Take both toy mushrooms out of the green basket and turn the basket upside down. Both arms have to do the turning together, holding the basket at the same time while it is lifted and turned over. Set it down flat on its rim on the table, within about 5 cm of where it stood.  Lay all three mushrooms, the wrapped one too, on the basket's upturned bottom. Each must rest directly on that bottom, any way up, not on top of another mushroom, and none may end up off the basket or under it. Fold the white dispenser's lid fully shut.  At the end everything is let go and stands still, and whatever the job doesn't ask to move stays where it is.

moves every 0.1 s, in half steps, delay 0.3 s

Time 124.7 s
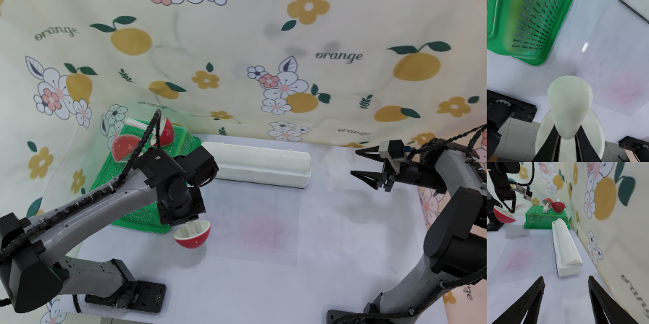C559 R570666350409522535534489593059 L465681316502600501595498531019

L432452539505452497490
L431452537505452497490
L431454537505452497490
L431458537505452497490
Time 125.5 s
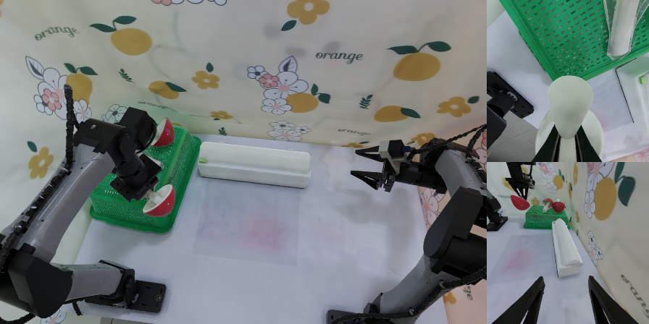C559 R570666350409522535534489593059 L438671331502600505561494579019

L437482539499454498490
L444500535497458499490
L459510525495468498490
L477518520497482499490
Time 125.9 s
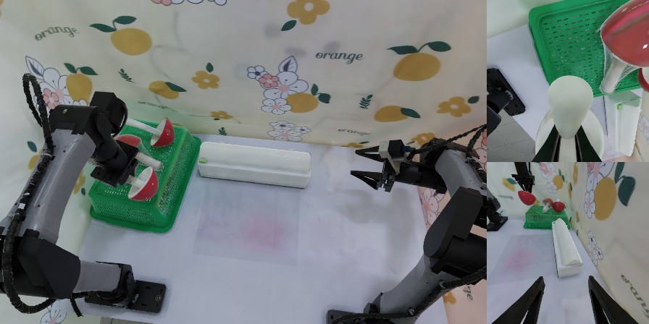C559 R570666350409522535534489593059 L427667338501600507537493593019

L489518517500490500490
L496522514
L496526509497496499490
L495524507
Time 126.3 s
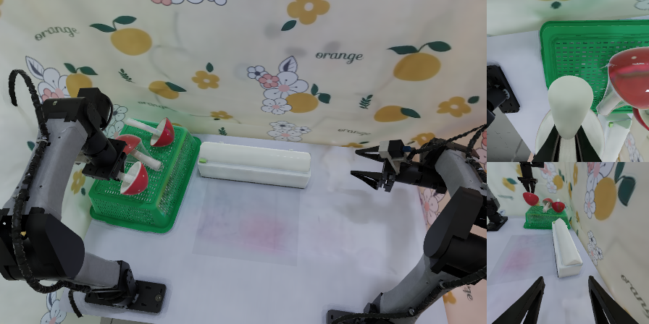C559 R570666350409522535534489593059 L420670341501600503522497597019

L496518509
L499516507500500500490
L499514507
L499516507498500501490
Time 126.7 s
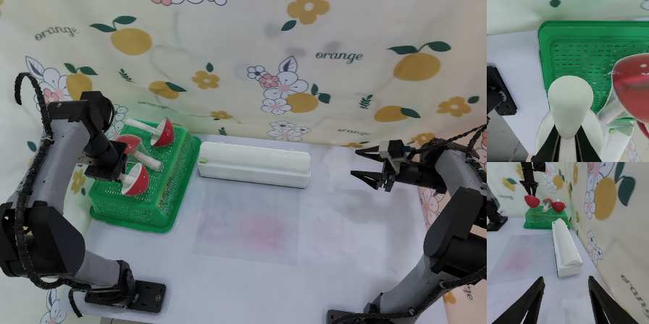C559 R570666350409522535534489593059 L419674342501600501521499598019

L498512505
L498506505498500501525
L497502504500500500525
L499500503500500500521
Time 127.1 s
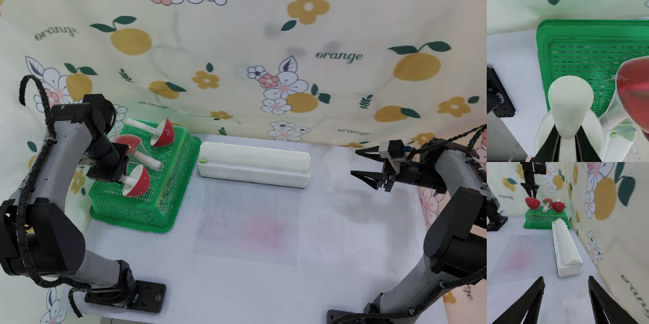C559 R570666350409522535534489593059 L419677342501600500521500598019

hold
hold
hold
hold
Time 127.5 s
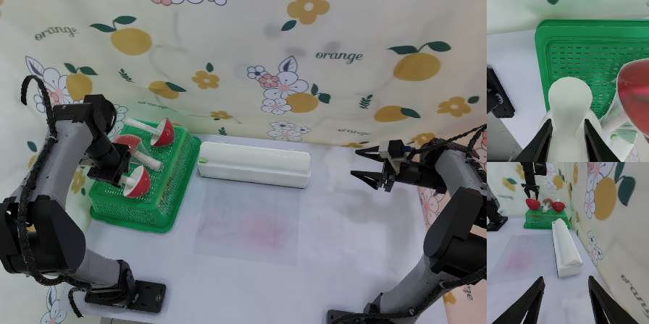C559 R570666350409522535534489593059 L418678343501600500520500598042

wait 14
L500452500512500500500
L498406501522500502500
L505372493535500501528
L512360475542500502528
L523380454544500501515
L530400447543498499500
L525444462527498499500
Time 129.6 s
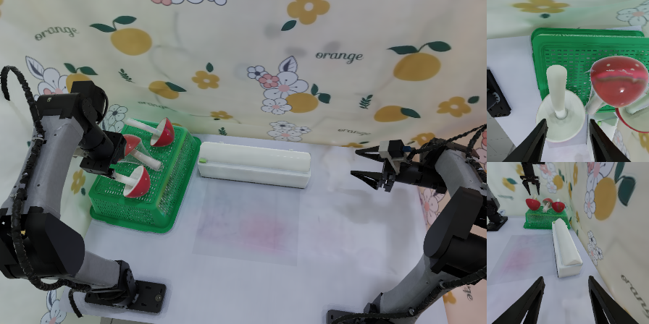C559 R570666350409522535534489593059 L418664345500599513520487597062

L513474482515496499500
hold
L498504505
L498502505
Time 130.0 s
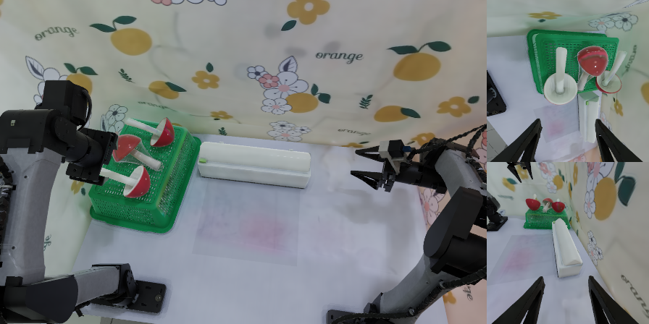C559 R570666350409522535534489593059 L422648337500594533521467592069

L500502504
L500502504
L498502505
L497502504
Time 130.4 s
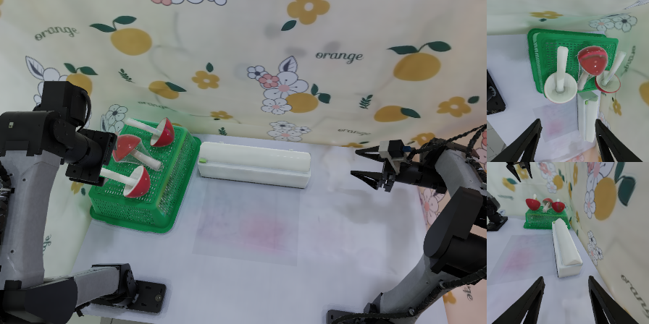C559 R570666350409522535534489593059 L422648337500594533520467592069

hold
hold
hold
hold
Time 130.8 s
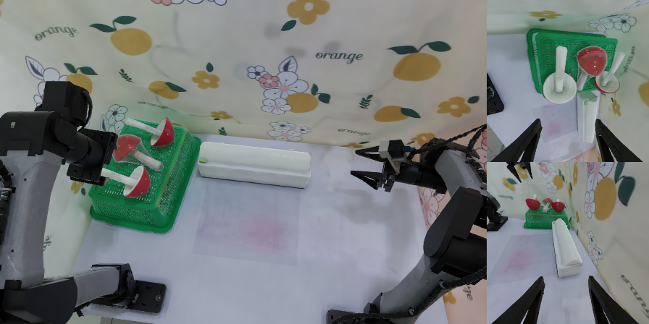C559 R570666350409522535534489593059 L423648338500594534520467592069

hold
hold
hold
hold
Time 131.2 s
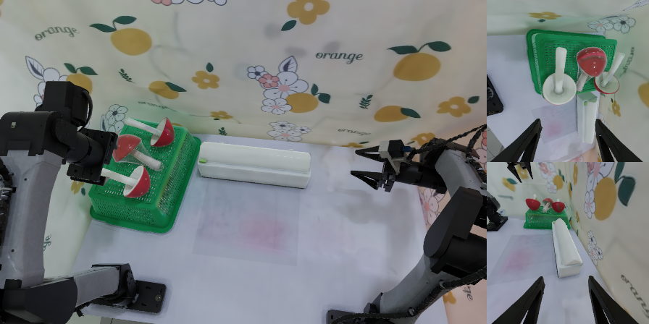C559 R570666350409522535534489593059 L422649338500594534520466592069

hold
hold
hold
hold
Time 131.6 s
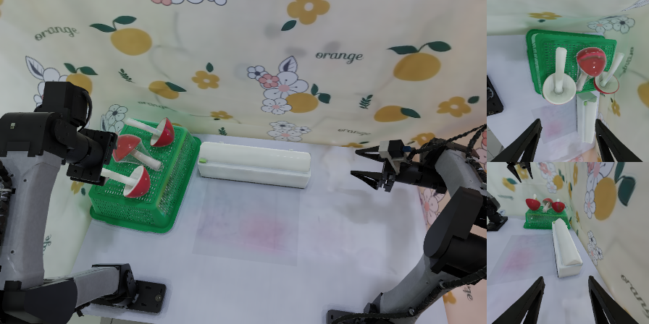C559 R570666350409522535534489593059 L422648338500594535520466592069

hold
hold
hold
hold
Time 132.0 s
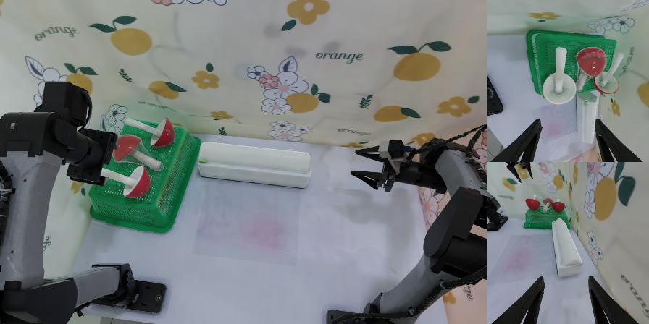C559 R570666350409522535534489593059 L422648338500594535520466592069

done
